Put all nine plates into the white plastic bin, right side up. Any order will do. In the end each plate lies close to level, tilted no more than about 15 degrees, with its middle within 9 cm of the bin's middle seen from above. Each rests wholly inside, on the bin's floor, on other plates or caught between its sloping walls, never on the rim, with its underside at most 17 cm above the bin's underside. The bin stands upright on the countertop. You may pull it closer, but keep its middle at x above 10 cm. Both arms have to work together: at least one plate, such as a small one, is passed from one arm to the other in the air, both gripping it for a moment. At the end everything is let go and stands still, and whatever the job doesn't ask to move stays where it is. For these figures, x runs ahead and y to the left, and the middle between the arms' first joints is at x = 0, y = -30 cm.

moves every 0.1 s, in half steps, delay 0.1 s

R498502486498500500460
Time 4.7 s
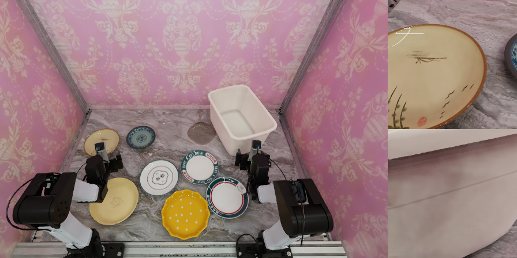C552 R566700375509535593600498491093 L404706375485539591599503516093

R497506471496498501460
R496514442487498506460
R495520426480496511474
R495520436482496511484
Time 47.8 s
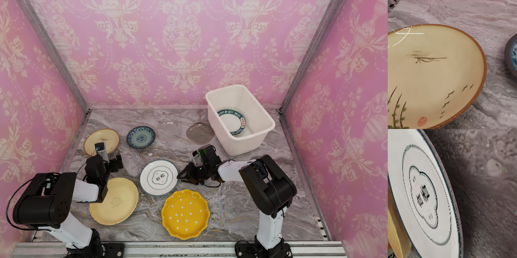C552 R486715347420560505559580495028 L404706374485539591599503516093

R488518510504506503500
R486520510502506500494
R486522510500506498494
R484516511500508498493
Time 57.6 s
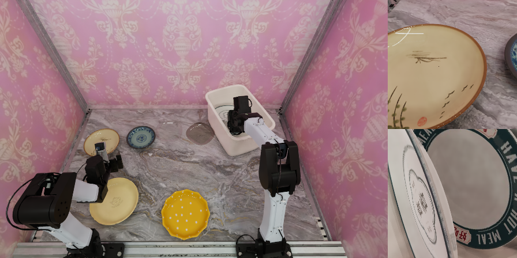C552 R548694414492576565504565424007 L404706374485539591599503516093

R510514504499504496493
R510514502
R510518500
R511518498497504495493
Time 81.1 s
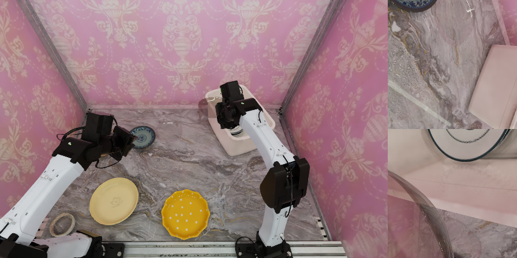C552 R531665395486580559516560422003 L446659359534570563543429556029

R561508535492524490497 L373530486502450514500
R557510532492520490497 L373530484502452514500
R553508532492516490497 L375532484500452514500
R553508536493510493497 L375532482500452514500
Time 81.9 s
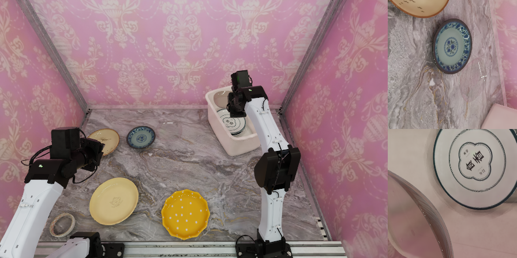C552 R546666409498582557505557418003 L416662353507568573525428565029

R533504532500494498497 L379526481501456516500
R527508529502494498497 L380528477500456514500
R524516525502496498497 L381528475500456514500
R515516519 L404524481500464512500
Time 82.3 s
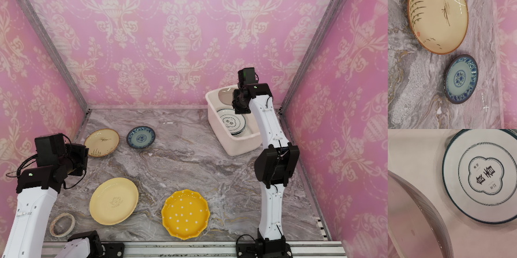C552 R551667414497581558504558419003 L402663349493568573515428568029

R507524517505496497497 L435522489498474512500
R503536515505496497497 L458516495498484510500
R502552513 L464516496498484510500
R502534514511496498497 L466516496498486510500
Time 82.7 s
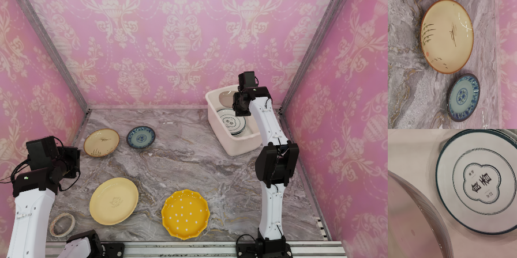C552 R552675415497583556504556417003 L396664348487567573511428568029

R501524518516496499497 L464518496498484510500
R501522518518496499497 L465518494497484508500
R501504518518496499497 L468514494497486508500
R501510516518496499497 L476504496499488506500
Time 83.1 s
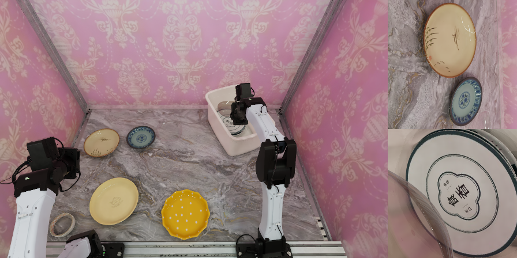C552 R552689415497585553504553415003 L394666348484567572511429569029

R501516516516496499497 L486504498499492504500
R502520511513496498497 L492504499
R500518510511496498497 L496502499
R500512512511496498497
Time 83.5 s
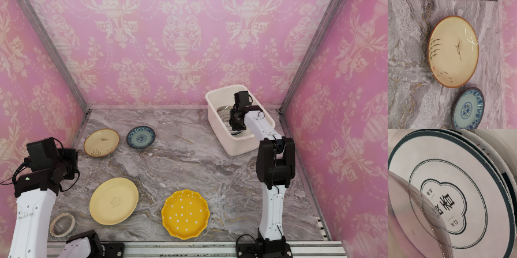C552 R552699415497584555504555416003 L391666347479567571510429570029

R501516508508496499497
R501516506506496499497
R501514506504496499497
R501510504
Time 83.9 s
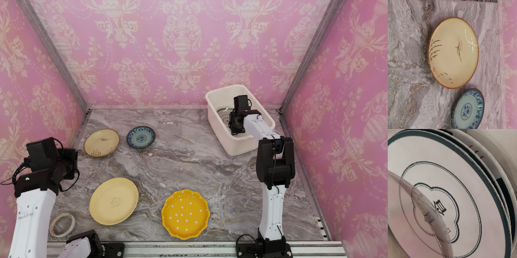C552 R552703415496583555504556417003 L391666347479567571510429570029

R502512502
R502516498498496498497
R503516496
R502514498
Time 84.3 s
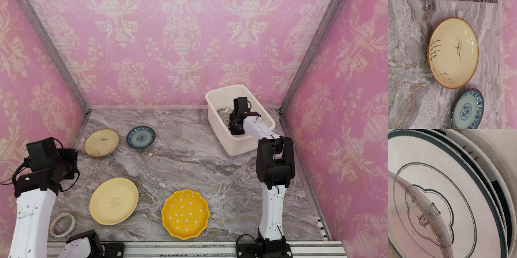C552 R552704415496583556504556417003 L391666347479567571509429570029

R505516497499496496497
R505514497497498495527
R504508501499498496527
R504506501499498496519
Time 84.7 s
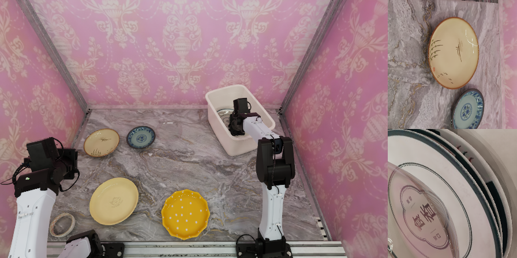C552 R552705414496583555504555417028 L391666347479567571509429570029

R504506501
R504508501
R504506501
R504508501
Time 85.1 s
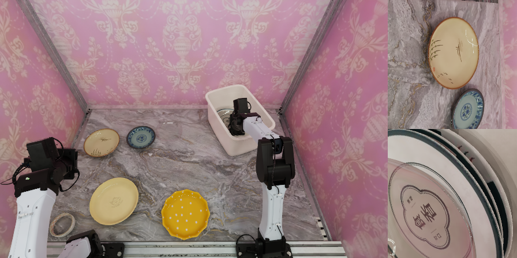C552 R552705414496583555505556417029 L391666347479567571509429570029

R504506501
R504506501
hold
hold
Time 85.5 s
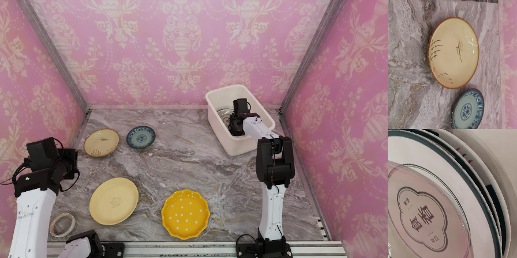C552 R552707414497584555506555417029 L391666347479567571509429570029

hold
R500496500
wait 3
R500490490
R499484482
R499482469
R499482457498498502500
R499462461498498502500
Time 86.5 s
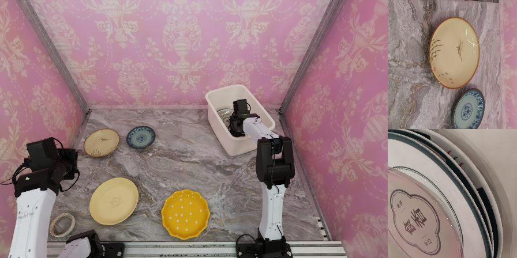C552 R552708412497585553506553416029 L391667347479567571509429570029

R499442471498498502500
R498412475496496501500
R496388477494492501500
R492354466496482501500
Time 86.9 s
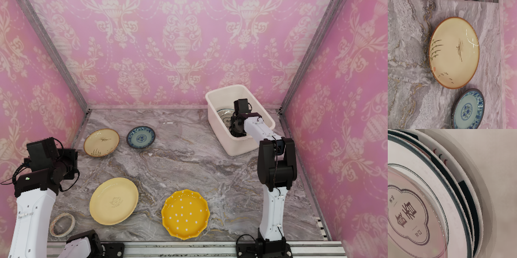C552 R553704409497587550507550414029 L391666347479567571509429570029

R487340447495474503500
R478344415497464506500
R470356395499458506500
R459382375499454506500
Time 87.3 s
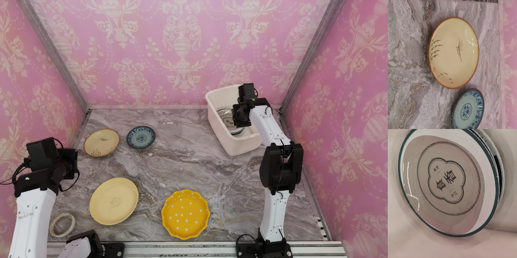C552 R551678404490586551518552416029 L391666347479567571509429570029

R452402368501452506500
R452438370501454504500
R452466378499458504500
R450480392501460506500
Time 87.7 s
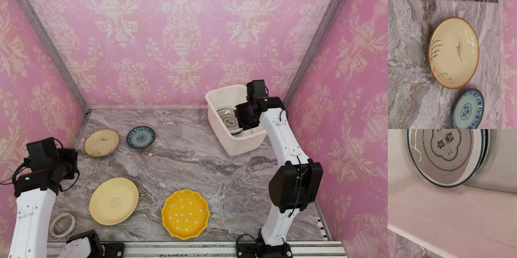C552 R548666389481584550531554422029 L391666347479567571509429570029

R449490398501462506500
R453496398503464507500
R453496400505464507500
R454500403507466507500
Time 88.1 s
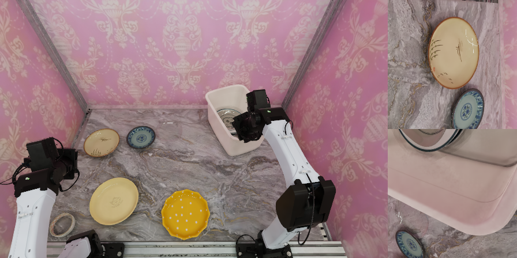C552 R542666374473585546543553427029 L391666347479567571509429570029

R453504409509466508500
R453508409509468508500
R462502437509476508500
R464504439509476508500
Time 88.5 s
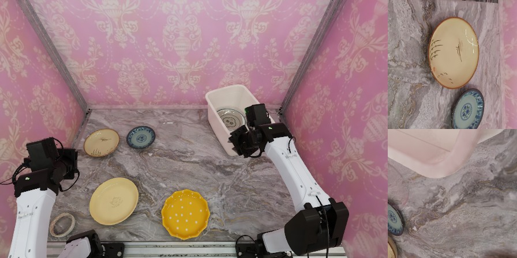C552 R537668359466584542553554434029 L391666347479567571509429570029

R465510435508474510500
R460520416506470509500
R467510435506476509500
R464508437506478509500
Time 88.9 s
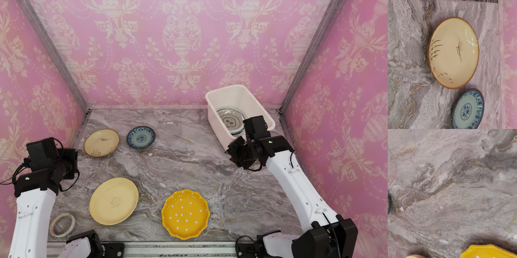C552 R534672349461584539559555440029 L391666347479567571509429570029

R463516435507476507500
R460528416505472507500
R469516436505478509500
R470514440506480509500
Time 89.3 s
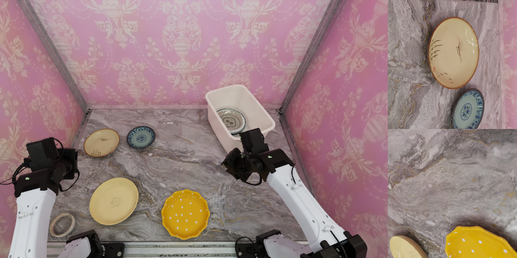C552 R530676339457583535564556447029 L391666347479567571509429570029

R467520435506478509500
R462532418505474509500
R462534416505474509500
R463534420506476511500
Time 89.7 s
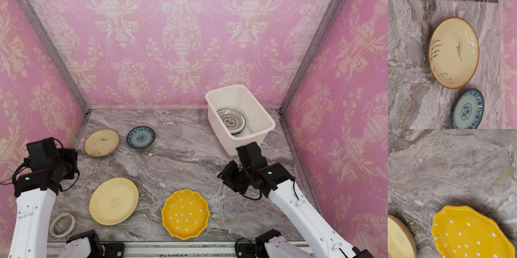C552 R525681327451582531570558458029 L391666347479567571509429570029

R463536424504480511500
R464542429504482511500
R465544435504484511500
R469544444504486511500
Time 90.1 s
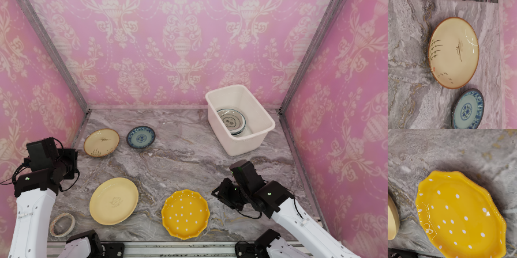C552 R521687315446580526573560467029 L391666347479567571509429570029

R476530461502492511500
R482526473501494508500
R487526480501496506500
R492530478499496504500
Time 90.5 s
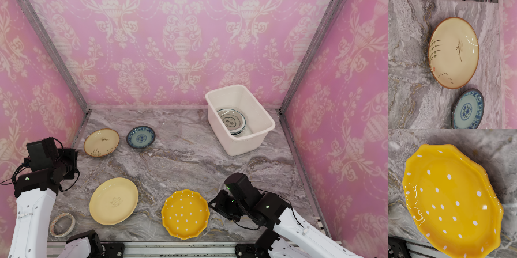C552 R518693308443579522574561473029 L391666347479567571509429570029

R494528479499496504500
R493522483499496506500
R493518483499498506500
R493516484499498506500
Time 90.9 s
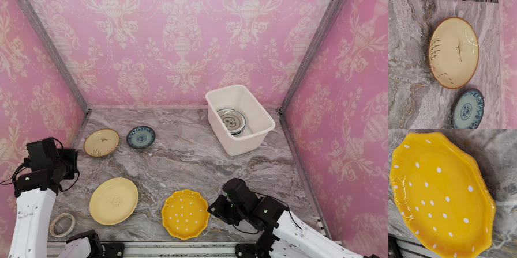C552 R517697305443580520576560475029 L391666347479567571509429570029

R493516484499496506500
R495518485
R497516485
R496510487
